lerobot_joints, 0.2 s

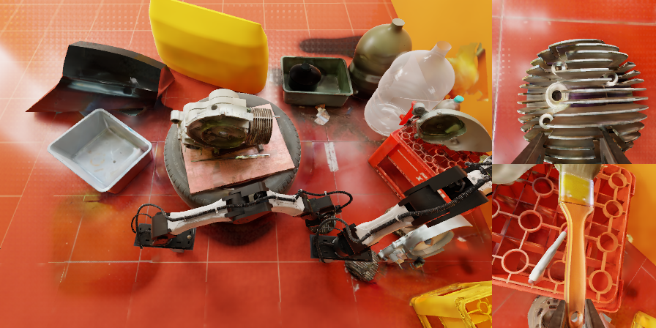R joints -64 107 74 -18 -6 -21, 228 -743 328, 36 -52 -77, -68 -71 16, 16. L joints -75 166 123 -21 -2 6, 158 -271 70, 15 -41 -90, -98 -17 -8, 47. Camera -177 8 1176, 46 3 -89, 7 -100 0
{"right_j1.pos": -64.1, "right_j2.pos": 107.3, "right_j3.pos": 74.3, "right_j4.pos": -17.9, "right_j5.pos": -5.7, "right_j6.pos": -21.4, "right_grip.pos": 17, "left_j1.pos": -75.3, "left_j2.pos": 166.0, "left_j3.pos": 123.4, "left_j4.pos": -21.3, "left_j5.pos": -2.3, "left_j6.pos": 6.2, "left_grip.pos": 50}

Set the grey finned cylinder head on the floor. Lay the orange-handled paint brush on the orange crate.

{"right_j1.pos": -62.1, "right_j2.pos": 117.1, "right_j3.pos": 87.4, "right_j4.pos": -24.4, "right_j5.pos": 8.0, "right_j6.pos": -11.1, "right_grip.pos": 0, "left_j1.pos": -75.0, "left_j2.pos": 169.6, "left_j3.pos": 125.8, "left_j4.pos": -13.9, "left_j5.pos": 5.2, "left_j6.pos": 8.0, "left_grip.pos": 4}
